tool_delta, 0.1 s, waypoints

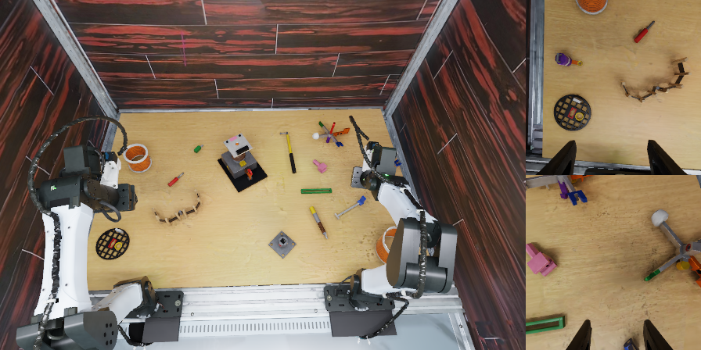R 341 840 486, 5 81 59, 99 2 -12, 43. L -362 708 329, -4 93 36, 99 1 11, 64. Camera 936, 1 86 50, 100 -1 0

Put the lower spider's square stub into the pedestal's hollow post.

R513514507502505498501 L500500500499501501501
